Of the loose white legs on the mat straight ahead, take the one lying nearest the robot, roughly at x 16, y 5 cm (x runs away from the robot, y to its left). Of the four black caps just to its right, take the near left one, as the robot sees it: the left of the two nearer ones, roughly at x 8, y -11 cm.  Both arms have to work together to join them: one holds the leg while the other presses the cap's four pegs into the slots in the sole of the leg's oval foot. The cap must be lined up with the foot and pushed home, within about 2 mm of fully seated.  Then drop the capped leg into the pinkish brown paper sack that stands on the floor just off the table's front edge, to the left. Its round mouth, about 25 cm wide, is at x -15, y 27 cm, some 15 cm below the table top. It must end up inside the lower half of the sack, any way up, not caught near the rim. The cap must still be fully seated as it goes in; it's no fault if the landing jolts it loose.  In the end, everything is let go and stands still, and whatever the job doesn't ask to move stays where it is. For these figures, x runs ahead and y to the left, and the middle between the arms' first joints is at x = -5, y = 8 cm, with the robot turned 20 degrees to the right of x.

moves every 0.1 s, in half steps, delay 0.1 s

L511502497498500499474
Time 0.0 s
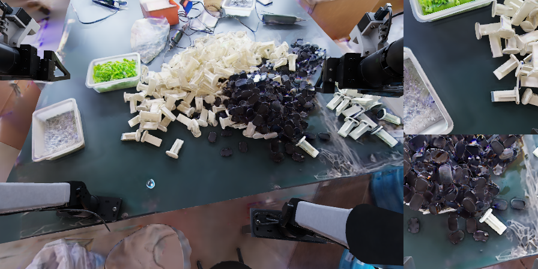C561 R575582321506589544599500488092 L398580338505588548600499491092

L521506496497498501474
L550514490493496500486
L571522481489492498500
L602534471484486500500
L619540462479478500500
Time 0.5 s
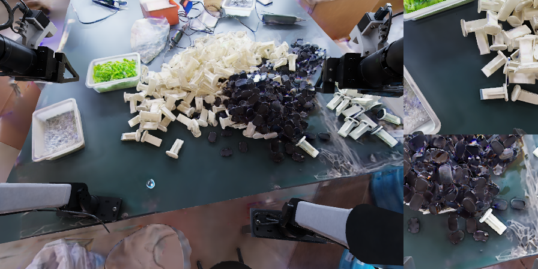C561 R575582321506589544599500488092 L408583338507589545599499487066

L631548458477472500500
L624556456474466501500
L619564458470462504500
L618564460471462506500
L617560461474464506500
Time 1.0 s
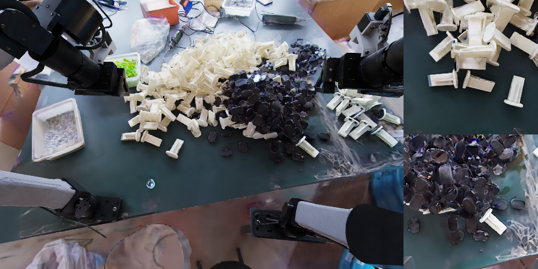C561 R575582321506589544599500488092 L441592331507595532599496490066

L620552463479466504500
L619552462481468505500
L620554463481470505500
L620562463478472506500
L620568461476474505500
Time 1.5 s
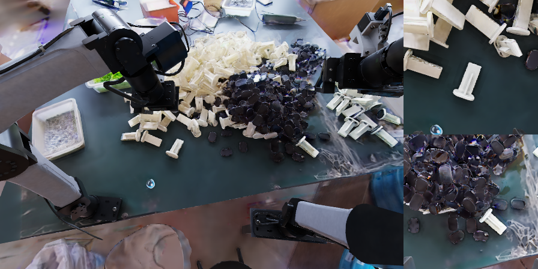C561 R575582321506589544599500488092 L474607324502598519600497502066

L618576455476476505500
L617580454476478505500
L612590454476480505500
L608596456476482505500
L590604460478484506500
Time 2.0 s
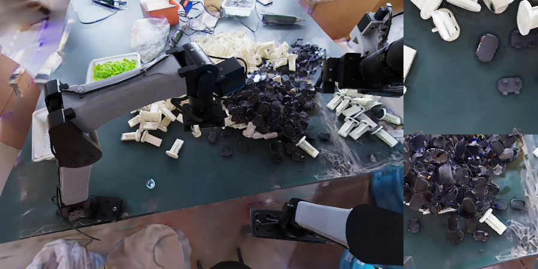C561 R575582321506589544599500488092 L499622319502600509599497510066

L579606463481486505500
L555594469485488505500
L546582476492490502500
L529558482495492501500
L519542488495494501500
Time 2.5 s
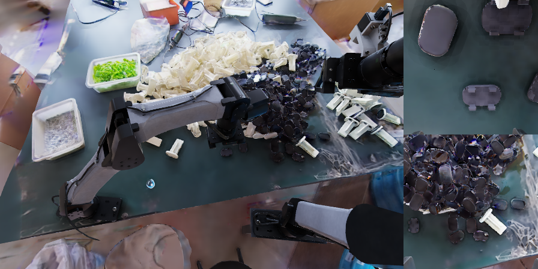C561 R575582321506589544599500488092 L513642314500600502599500515066

L508526491495496504500
L501518491495496504500
L499512490495496504500
L494510490494496506500
L494510490494498506500
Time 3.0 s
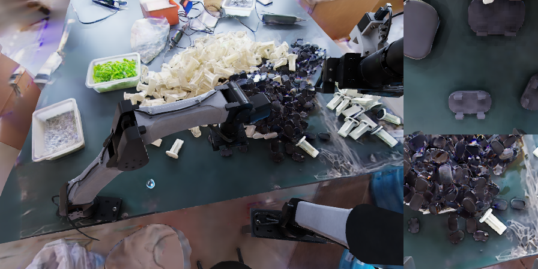C561 R575582321506589544599500488092 L515645314501600502599498516066

L493510489494498506500
L488512489495498509500
L487510490495498509500
L487506490496500507500
L489502491
